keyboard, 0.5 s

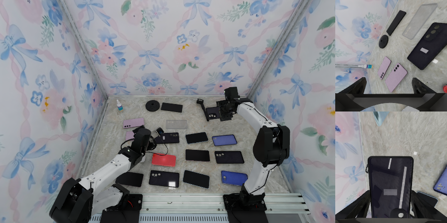R 331 745 594, -5 87 49, 16 49 -86, 76. L -118 737 438, 6 53 84, 52 71 -48, 91. Camera 885, 0 78 63, 100 0 0

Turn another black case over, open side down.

R> d47 f65 w24 k18 e10 l10 x40 L> a81 f31 s48 k17 q29 l15
